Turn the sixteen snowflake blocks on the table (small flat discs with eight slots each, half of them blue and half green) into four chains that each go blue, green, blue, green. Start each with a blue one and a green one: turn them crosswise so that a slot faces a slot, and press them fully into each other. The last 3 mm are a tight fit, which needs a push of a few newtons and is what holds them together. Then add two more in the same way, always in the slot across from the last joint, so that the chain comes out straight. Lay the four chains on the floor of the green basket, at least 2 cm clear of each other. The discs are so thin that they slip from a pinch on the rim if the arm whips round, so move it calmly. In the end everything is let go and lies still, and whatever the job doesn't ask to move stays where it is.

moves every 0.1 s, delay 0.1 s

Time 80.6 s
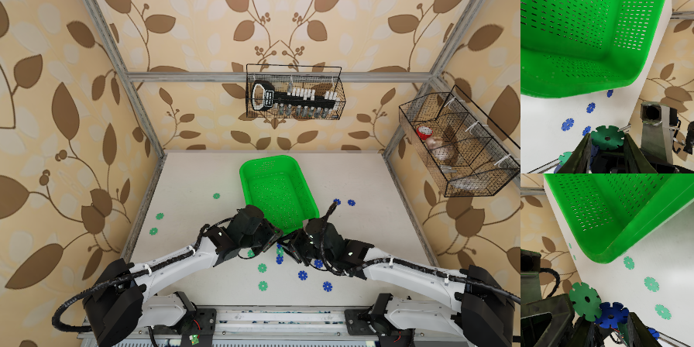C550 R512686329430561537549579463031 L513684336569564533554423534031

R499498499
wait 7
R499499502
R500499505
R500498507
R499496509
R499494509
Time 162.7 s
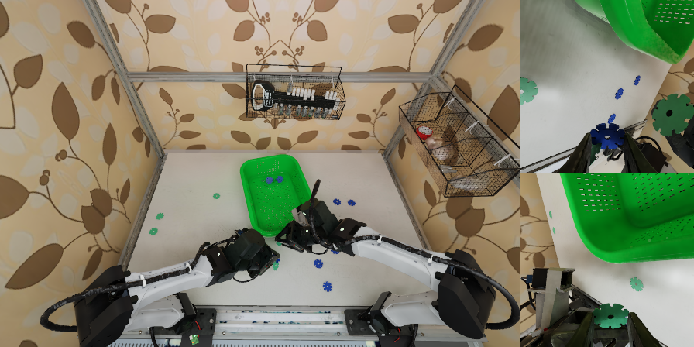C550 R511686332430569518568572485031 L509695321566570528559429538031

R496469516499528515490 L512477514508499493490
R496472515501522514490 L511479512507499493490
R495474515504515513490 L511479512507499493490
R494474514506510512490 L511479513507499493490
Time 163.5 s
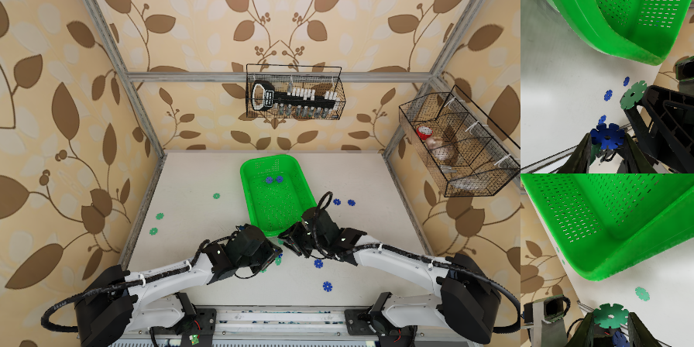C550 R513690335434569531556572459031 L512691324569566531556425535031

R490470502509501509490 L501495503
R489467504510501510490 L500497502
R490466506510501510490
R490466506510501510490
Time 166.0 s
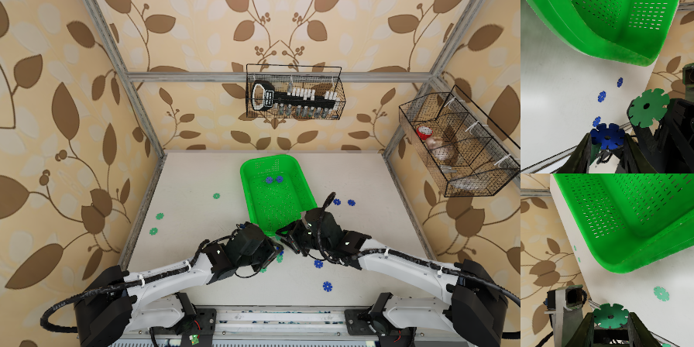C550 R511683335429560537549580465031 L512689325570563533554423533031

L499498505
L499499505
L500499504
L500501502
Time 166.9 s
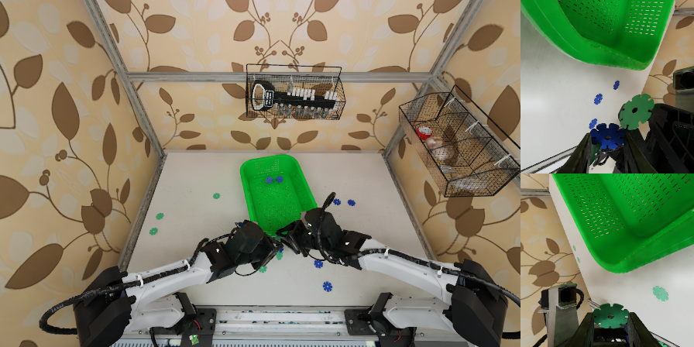C550 R511683335429560537549580464031 L512688327570562535552422534031

L500503500
L500502500
hold
hold
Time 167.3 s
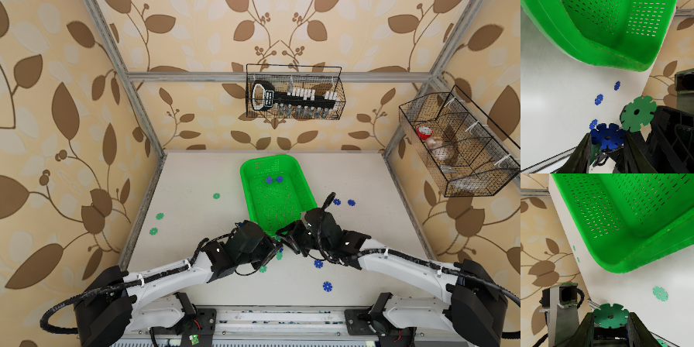C550 R511683335429560537549580464031 L512689327570563534552423535031

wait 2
L500499502
L500498503
L500498504
L501498503
hold
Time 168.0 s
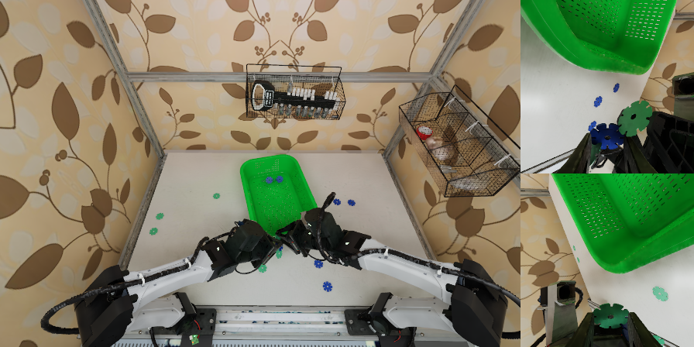C550 R511683335429560537549580465031 L512688329569563535552423536031

L501499500
hold
L500499499
L500500500
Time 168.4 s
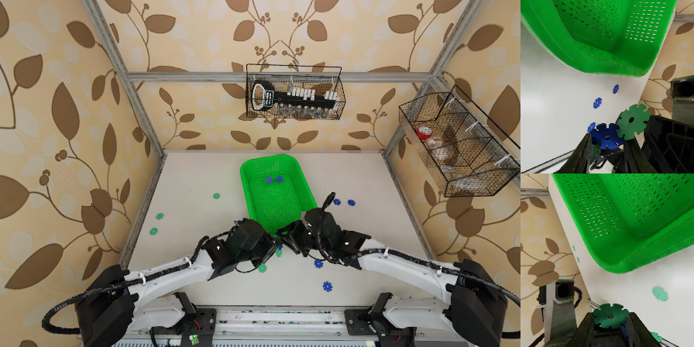C550 R511683335429560537549579465031 L512688329569563536552423537031

hold
L500500500
L500500500
L500500501
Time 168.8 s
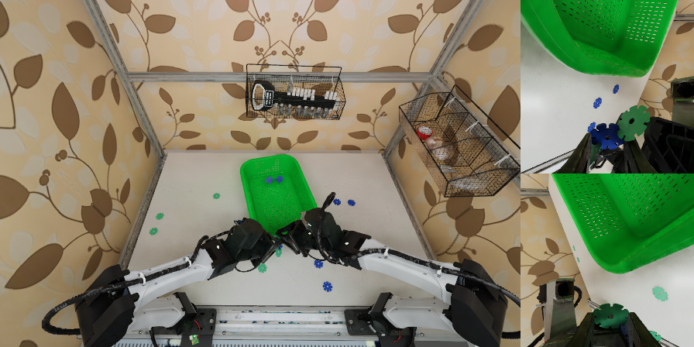C550 R511683335429560537549579465031 L511688329569563535552423537031

L500499502
hold
hold
hold
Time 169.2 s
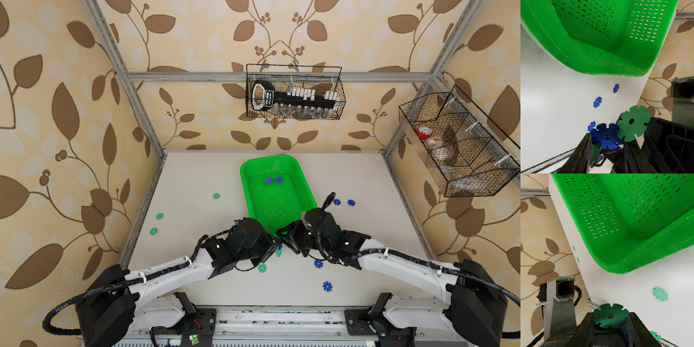C550 R511683335430560537549579465031 L512688329570563534552423537031

hold
L500497503
L500496504
L501494506
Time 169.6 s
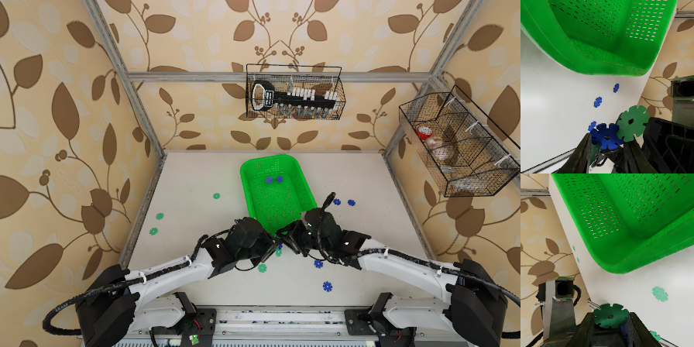C550 R511683335430560537549579465031 L512688330570563534553423536031

L501493507502501499490
L501492508
L501491509503500499490
R500501498 L501492508503499499490
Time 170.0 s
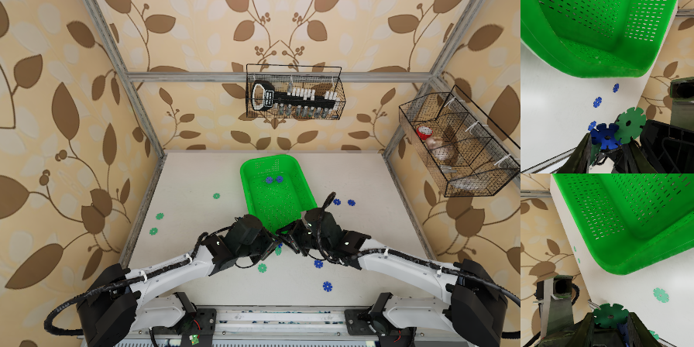C550 R511683336430560538549580465031 L511687331570564532554423536031

R500502498 L501493507503499498490
R500502498 L501493506503499498490
R500502498 L501493506503499498490
R501502498 L501493506503498498490
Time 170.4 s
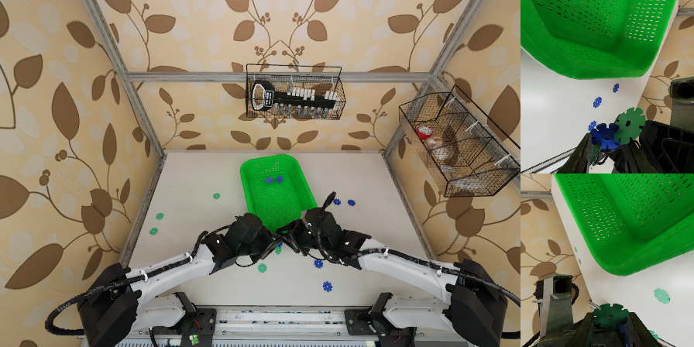C550 R511683336430560539549580465031 L511687331570564532554424535031

R501502498 L501493506503498498490
R501502498 L501493505503498498490
R500502498 L501494505503498498490
R500502498 L501494505503498498490
R500502498 L501494505503498498490
R500502498 L501494505503498498490
R500502498 L501494505503498498490
R500502498 L501494505502499498490
R500503497 L501495504
R500503497 L501495504
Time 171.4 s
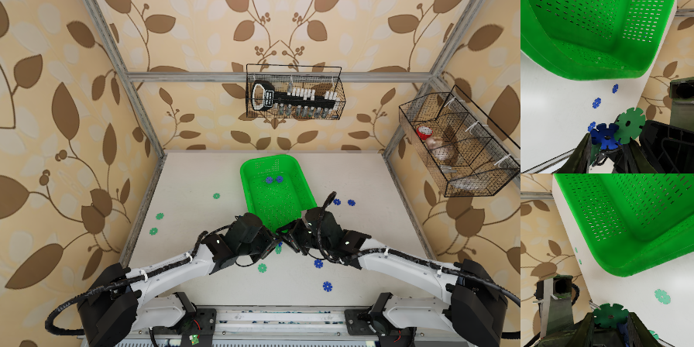C550 R511682337430559540548581465031 L512687332570563533554423535031

R500503497 L501495503
R500503497 L501495503
R500503497 L501495503
R501503497 L501496503
R500503497 L501496503
R500503497 L501496503
R501503496 L501496502
R501503496 L501497502
R501504496 L501497502
R501503496 L501497502
R501503496 L501497502
R501503496 L501497502
R501504496 L501497502
R501503496 L501497501
R501504496 L501497501
R501504496 L501497502
R501503496 L501500498
R501504496 L501503494500499500490
R500504496 L501505492
R500504496 L500507490
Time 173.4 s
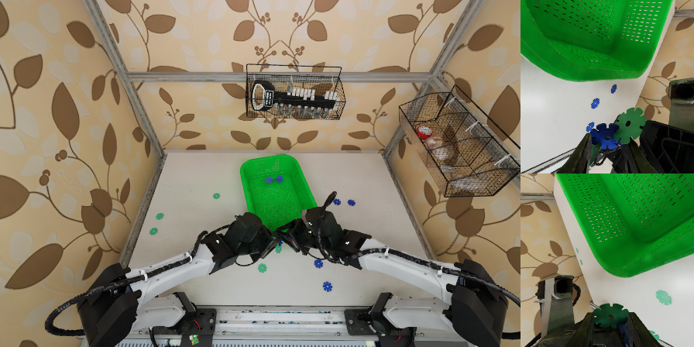C550 R511682337430559540548581465031 L512686332570563533553423535031

R500505496 L500507490
R500504497 L500507491
R500504498 L500507492498501501514
R500504498 L500507492498502501513
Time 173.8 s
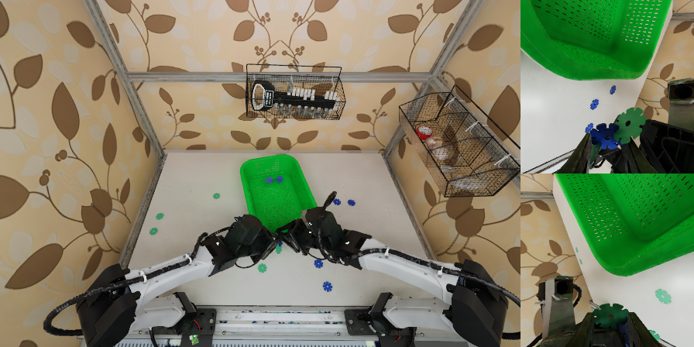C550 R511682336429559539548580465031 L512686331570562535552422535033

R500503498 L500507491498502501509
R500503498 L502503492
R500503498 L502503492
R499502498 L502503493
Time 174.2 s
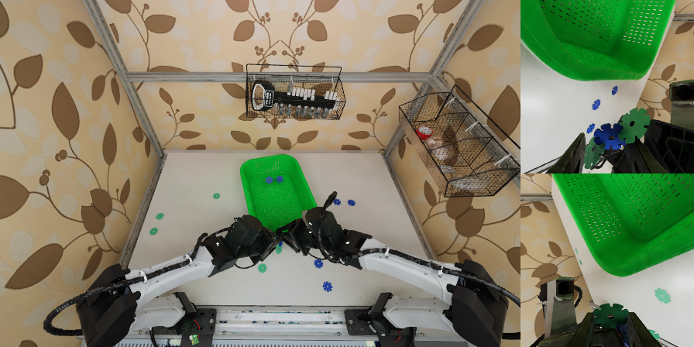C550 R511682336430560539548580463031 L511687331569563535552423536042

R499502498 L502503493
R498500499 L501502494
R498499500 L499500493
R497498500 L496498492
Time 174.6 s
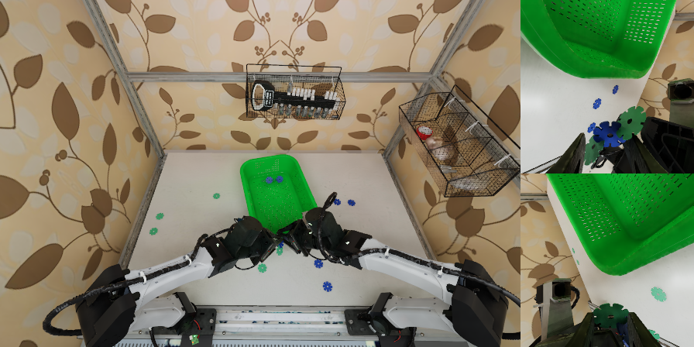C550 R512683336431561538549579462031 L511687330570563534552423536042

R497498501 L491496488499502500509
R498499501 L487494484499502501509
R501501502 L477493482499503503505
R503503503 L468494482498504506500
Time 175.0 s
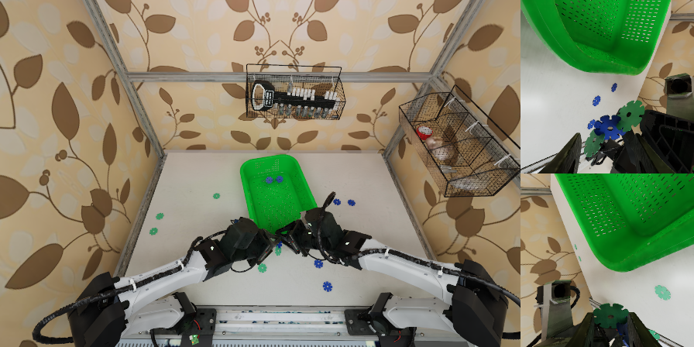C550 R510682335428559537548580465031 L508685328571561536551421535050

R504504504500503498490 L458502485497506513500
R502495510503504501490 L449519484493508522500
R499480520508506505490 L452539477487511529500
R500472521509506506490 L449550471483513533500
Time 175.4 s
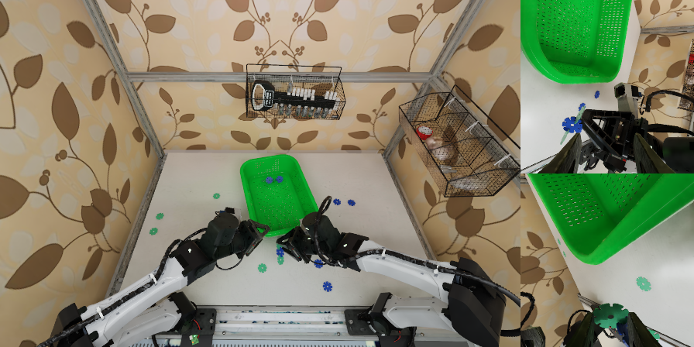C550 R512689330431566529555574462031 L499671333571553547547415524050

R500468518508505506490 L447551466481515534500
R501466516507505506490 L449547465480515531500
R510465513507503502490 L449544463480516530500
R520469509506501497490 L448543461479516530500
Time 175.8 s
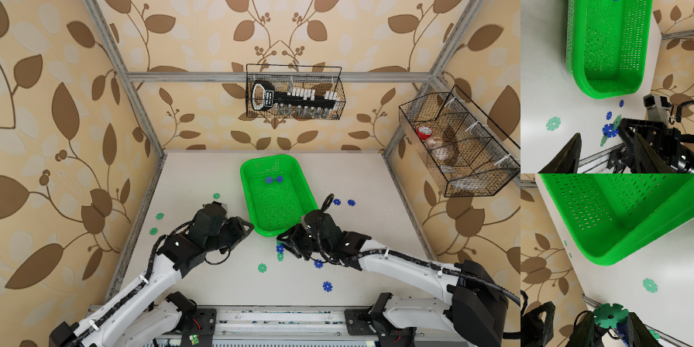C550 R512685332430564532553576463031 L485673335559566547565427521050

R524474507505500495490 L453541461478515527500
R532480504504498491490 L454539460478515526500
R540487500503496488490 L455539459477516525500
R543490498502495486490 L456538459476515524500
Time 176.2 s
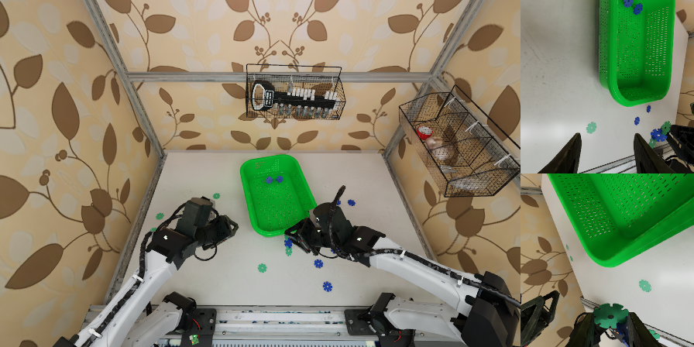C550 R521679334435568534559573465031 L470675337543577547581444517050

R545493495502493485490 L457536458475515523500
R545495493502491484490 L458534458475514522500
R547498492502491483490 L457532459476513522500
R548499491502491483490 L459531459476513520500
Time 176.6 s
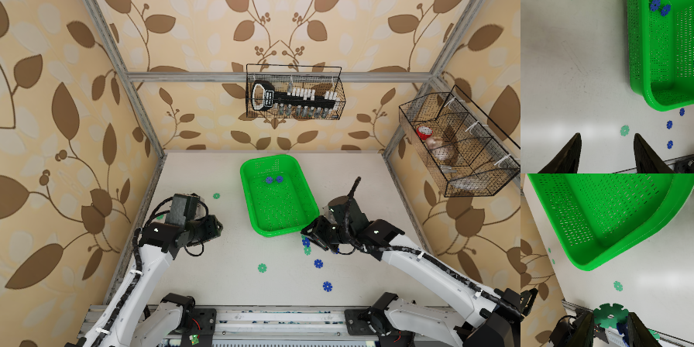C550 R534679334444576532569565469031 L458677338530584545591460514050

R548499491502490483490 L461530459476512517500
R548499492501490483490 L463529459475512515500
R547500492501490483490 L471528458475510510500
R547501491501490483490 L479526459475510504500
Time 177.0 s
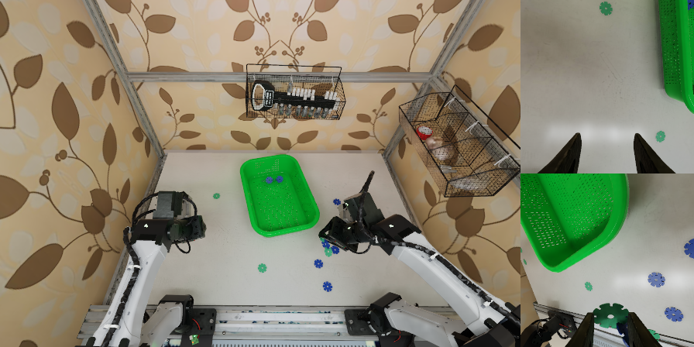C550 R548680332455585529581552474031 L444679339515588545597478511050

R548502491502490482490 L486525459475508500500
R549502491502490482490 L496524459476508497500
R550502493503490481490 L508523459476508494500
R549502493502491481490 L515522458476507493500
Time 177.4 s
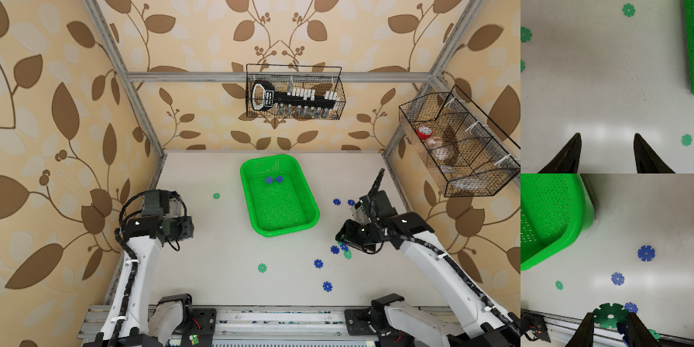C550 R563682330467591526590539480031 L435679339508590543599487510050

R535500494502492486490 L516522459476505492500
R531499495502493488490 L516522459476504491500
R528499496502495491490 L516521459476504491500
R529499497502497491490 L515519460478503492500
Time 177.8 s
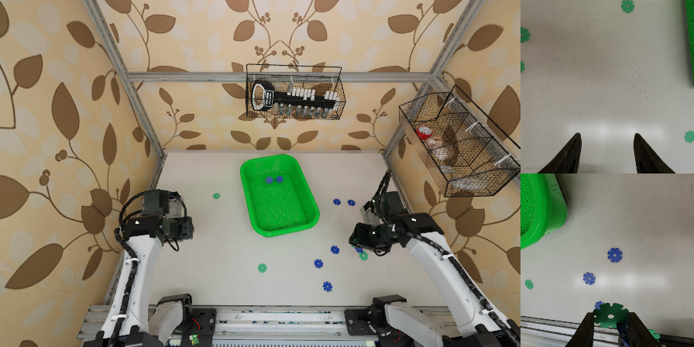C550 R573684329477594525595527487031 L435681339509591541599487507050

R526500496501497492490 L513515463481502493500
R520500496500497494490 L510512466483501495500
R517501496500498496490 L507511470485500496500
R514501496499499497490 L504509474487500498500
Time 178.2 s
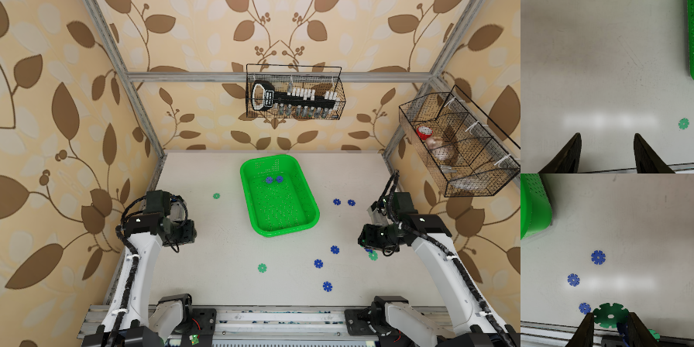C550 R580684329482595526597522490031 L437683335514593533598483506050

R513501496 L503507478489500498500
R512501495 L502506482492500499500
R511502495 L501504487494500499500
R510502495 L501503491496500500500
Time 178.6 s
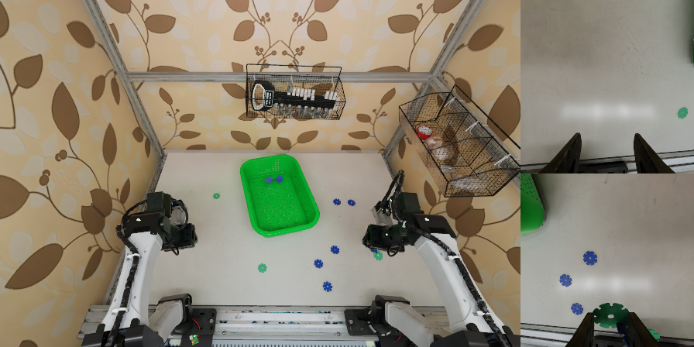C550 R584684329483595527598520490031 L438684331516595526598482507050

R507502495 L500502495
R504502495 L500501498
R501502496
R500502496
